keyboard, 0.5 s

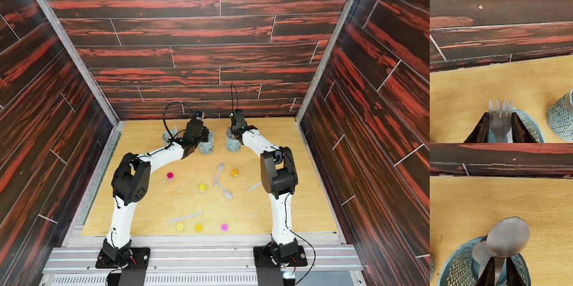R 111 766 681, 3 71 70, 100 -5 1, 13. L -73 728 672, 19 44 88, 98 -4 -20, 24. Camera 881, -1 78 62, 100 1 0

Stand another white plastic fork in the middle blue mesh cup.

R> a1 f18 s7 x5 L> a1 f16 s6 x4
